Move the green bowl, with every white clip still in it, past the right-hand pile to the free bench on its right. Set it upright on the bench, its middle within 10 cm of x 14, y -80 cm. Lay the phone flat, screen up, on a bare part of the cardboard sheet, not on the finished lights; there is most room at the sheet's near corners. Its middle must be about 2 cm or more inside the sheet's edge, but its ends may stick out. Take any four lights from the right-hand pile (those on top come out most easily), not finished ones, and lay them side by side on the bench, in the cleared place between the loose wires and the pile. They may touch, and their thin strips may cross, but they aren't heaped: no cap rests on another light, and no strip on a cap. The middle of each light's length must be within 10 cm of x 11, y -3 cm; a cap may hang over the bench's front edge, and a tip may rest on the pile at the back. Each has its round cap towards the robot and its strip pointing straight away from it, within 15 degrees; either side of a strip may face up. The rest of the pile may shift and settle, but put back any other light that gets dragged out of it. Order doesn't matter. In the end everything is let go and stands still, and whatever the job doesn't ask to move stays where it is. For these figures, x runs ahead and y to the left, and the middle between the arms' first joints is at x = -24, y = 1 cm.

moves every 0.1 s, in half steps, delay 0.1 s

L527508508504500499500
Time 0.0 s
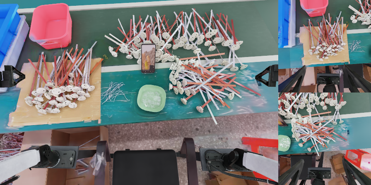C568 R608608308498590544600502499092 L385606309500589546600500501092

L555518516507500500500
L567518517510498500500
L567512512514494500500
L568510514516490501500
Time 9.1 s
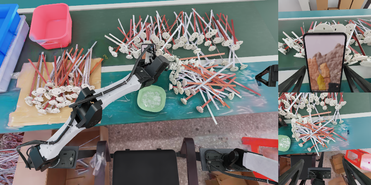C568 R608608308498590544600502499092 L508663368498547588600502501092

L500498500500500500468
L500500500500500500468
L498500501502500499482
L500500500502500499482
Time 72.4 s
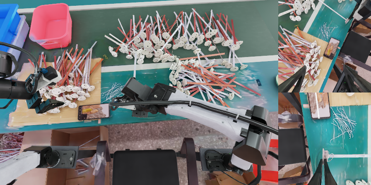C568 R489659296467593513504487599003 L418626301546585525549499413091

R504554485482498498498
R509552484482498498498
R509550484483498497498
R508546487484498499498
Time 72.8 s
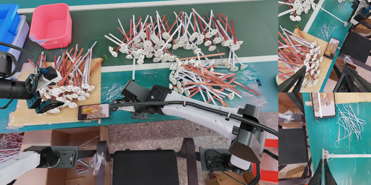C568 R488663294466594508503492600003 L418626301546585525549499413091

R510546490486500497498
R512546492486500497498
R513544494485500496498
R514538495486502497498
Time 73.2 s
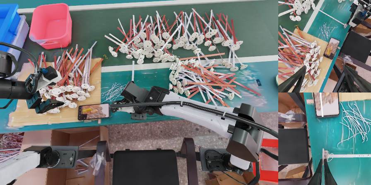C568 R487666293466594505502495600003 L418626301546585525549499413091

R513530498489502498498
R513524498492502498498
R513524498492502498498
R513524498491502497498
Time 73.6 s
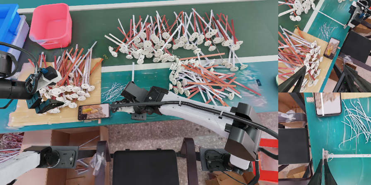C568 R487668293466594504502496600003 L418626301546585525549499413091

R515524497491502497498
R513524498491502497498
R513524498491502497498
R513524498492502498498
R513524498492502498498
R515524497491502497498
R515522497491502497498
R513522498491502497498
R513522498491502497498
R513522498491502497498
R513522498492502498498
R513522498491502497498
R513522498493502497498
R512520496493500497498
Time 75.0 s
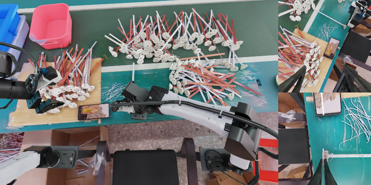C568 R488668293466594503502497600003 L418626301546585525549499413091

R512518496493500497498
R511518498493500497498
R511518498493500497498
R511518498493500497498
R511516498
R511516498
R511516498
R512516499496500498525
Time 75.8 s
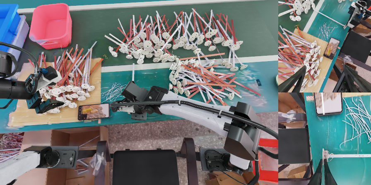C568 R488669293466594502502498600003 L418626301546585525549499413091

R512516499496500498525
R511516498496500498515
R512516499
R512516499
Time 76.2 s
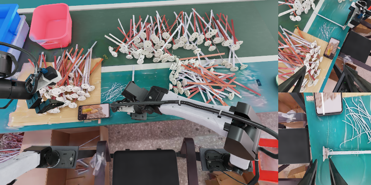C568 R488669293466594502502498600026 L418626301546585525549499413091

R511516498
R512516499
R512516499
R512516499
R512516499
R512516499
R509512499
R503508498
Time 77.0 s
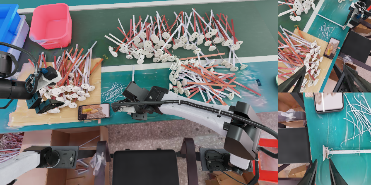C568 R489670293467594502503499600026 L418626301546585525549499413091

R501504497
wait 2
R496468501503500508500
R494432502507500514500
R509408513508514519500
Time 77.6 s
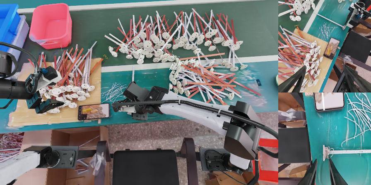C568 R489670293467594501503500600026 L418626301546585525549499413091

R526386523510526522500
R544400533506540520500
R557428536502550513500
R564454536497556507500
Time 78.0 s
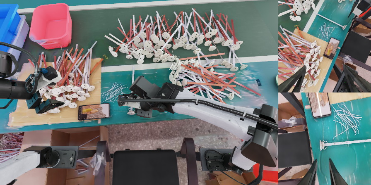C568 R494659295460591507514498599026 L418626301546585525549499413091

R567464537495558503500
R566458539496558505500
R569454540499560506500
R570454539499560506500
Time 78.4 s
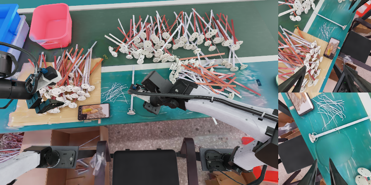C568 R504657301462592514541503591026 L418626301546585525549499413091

R573456535498560504500
R574460537498560504500
R574460537498558504500
R574460537498558504500
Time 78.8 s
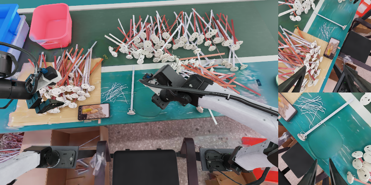C568 R515653306466592520565508576026 L418626301546585525549499413091

R575460535499558503500
R574462534499558503500
R576462533498560501500
R578464536498560501500
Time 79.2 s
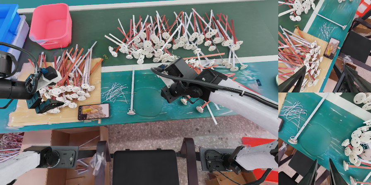C568 R526651311472593524583511555026 L418626301546585525549499413091

R580466539499560503500
R581466544503556505500
R579470540505550504500
R569476530504542502500
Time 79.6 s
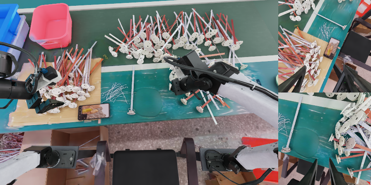C568 R538650318479594527595513528026 L418626301546585525549499413091

R559486522504532499500
R551490518504524499500
R545488515506520498500
R537484516507516500500
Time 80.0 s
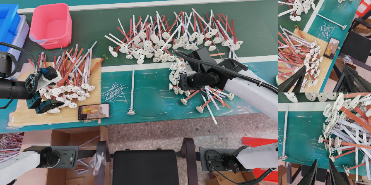C568 R546651321483595528598514513026 L418626301546585525549499413091

R530482516510514500500
R526482513510512500500
R525480512507510500500
R524480510507510500500
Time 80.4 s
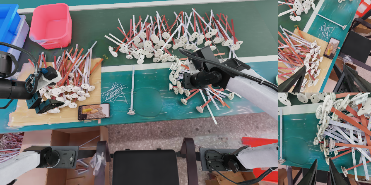C568 R550652323484595529599514507026 L418626301546585525549499413091

R525480512507510500500
R520480508507508500500
R515480507507506500500
R508480504509504499500
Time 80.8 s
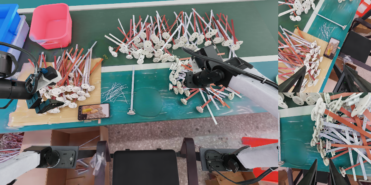C568 R553653324485595529599514504026 L418626301546585525549499413091

R507480503509504499500
R507480503507504500500
R507478503507504500500
R507476503509504499500
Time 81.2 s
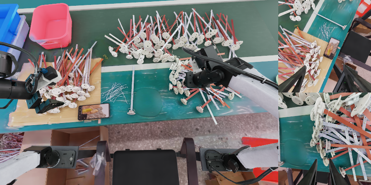C568 R553653324486595529599514504026 L418626301546585525549499413091

R507478503509504499500
R507478503509504499500
R507476503509504499500
R506476505509504499500
R506476505509504499500
R506476505509504499500
R506476505509504499500
R506476505509504499500
R505478504507502500500
R504482502507502500500
R502490503
R501496502
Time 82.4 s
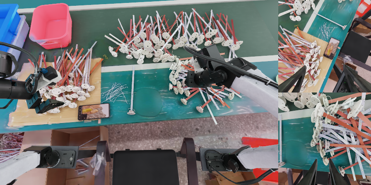C568 R554651325486594532599514503026 L418626301546585525549499413091

hold
hold
R498516508
R497528514500502500500
R499540513
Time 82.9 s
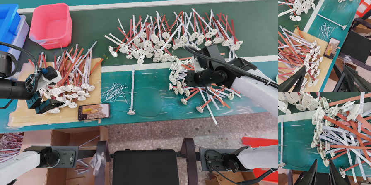C568 R553650326485593535599515503026 L418626301546585525549499413091

R502540506493502497500
R502546503491502497500
R503546505492502498500
R505546507493502497500
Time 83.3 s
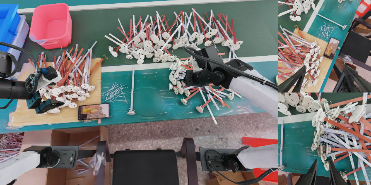C568 R553653328484592536599516502026 L418626301546585525549499413091

R502546503491502497500
R502544503491502497500
R502544503492502498500
R502542503493502497500
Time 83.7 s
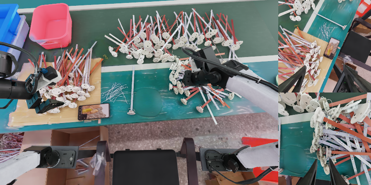C568 R552656329485592536599516502026 L418626301546585525549499413091

R504538499492502498500
R504534499491500497500
R503530498492500498500
R503528498493500497500
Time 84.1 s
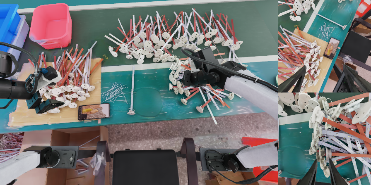C568 R552657330485592536599516501026 L418626301546585525549499413091

R503526498493500497500
R502526496492500498500
R502526496493500497500
R502526496493500497500
R502526496492500498500
R502524496492500498500
R502524496493500497500
R502524496493500497500
R502524496493500497500
R502524496493500497500
R502524496493500497500
R502522496493500497500
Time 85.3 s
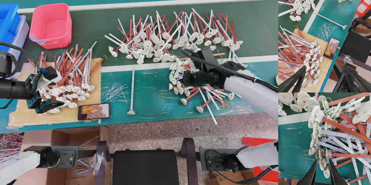C568 R552658330485592535599516501026 L418626301546585525549499413091

R502516499
R502508499
hold
hold
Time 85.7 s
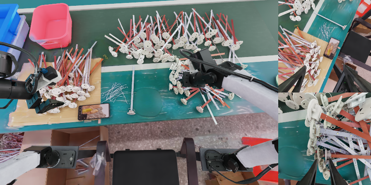C568 R553660330486593534599515501026 L418626301546585525549499413091

hold
R502502499498500501474
R502504499498500501474
R500502500498500501493
hold
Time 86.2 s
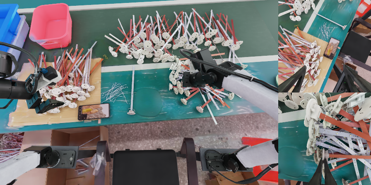C568 R553661330486593534599515500003 L418626301546585525549499413091

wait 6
R498470501507500503498
R497440502515500504498
R489406498512500492498
R478376496509500482498
R465366509512500475498
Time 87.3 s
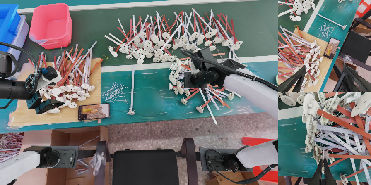C568 R554656327490595529599511499003 L418626301546585525549499413091

R459386511510500469498
R475440510506502474498
R487470514510502486498
R498478511510502493498
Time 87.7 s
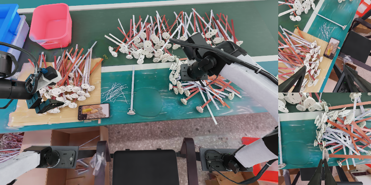C568 R549642327502596529600498501003 L418626301546585525549499413091

R499476506509500496498
R496478505509500499498
R495480506509500499498
R493480505509500499498
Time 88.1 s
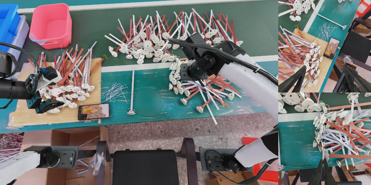C568 R549642328503596529600496500003 L418626301546585525549499413091

R495480503508500497498
R493480505509500499498
R493480505509498499498
R493480505509498499498
R493480505509498499498
R493480505509498499498
R493480505508498497498
R493480505508498497498
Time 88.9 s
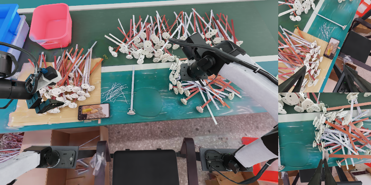C568 R549642328504595530600496499003 L418626301546585525549499413091

R492480503507498500498
R494484502
R493484500
R493486500
R493486500
R493484500
R493486500
R493486500
R493484500
R493484500
R479486490506484498498
R466488482506470498498
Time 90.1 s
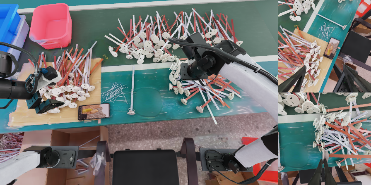C568 R549641328504595531600496500003 L418626301546585525549499413091

R454490471506456498498
R454492461505448497498
R452488455506444498498
R449480455507442500498
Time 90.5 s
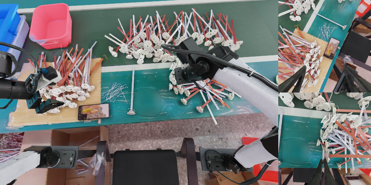C568 R543644325501595532598493518003 L418626301546585525549499413091

R449478455507442503498
R449480455506442501498
R451484454506442501498
R450484452506440501498
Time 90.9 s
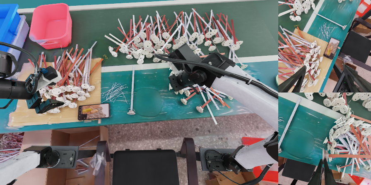C568 R536644320493594532590492543003 L418626301546585525549499413091

R449484450506440501498
R447482451504440502498
R447482451505440504498
R448482453505440504498
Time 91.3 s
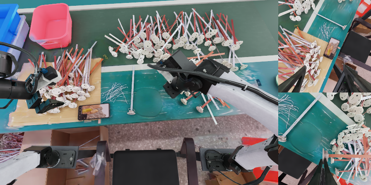C568 R528645315486594530575490565003 L418626301546585525549499413091

R449484450504440502498
R449484450504440502498
R447484451505440504498
R445486453505440504498
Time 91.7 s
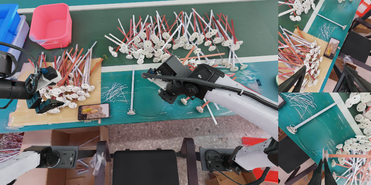C568 R521645309479594526555489583003 L418626301546585525549499413091

R443488452505440504498
R441490453504440502498
R439498454502440503498
R436504457501440504498
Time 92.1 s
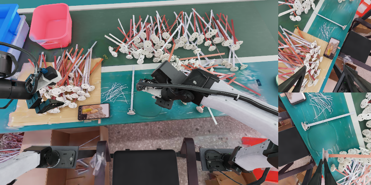C568 R515645303474594521530488595003 L418626301546585525549499413091

R439526457496446505498
R439542457493454507498
R450546459492464506498
R468558461485476503498
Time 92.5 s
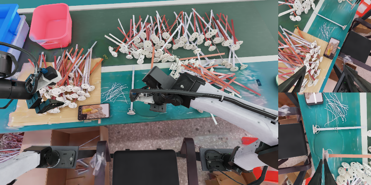C568 R506650299469594513508489599003 L418626301546585525549499413091

R481564465484484501498
R486564469482490502498
R490550471484492501498
R492540474484494501498
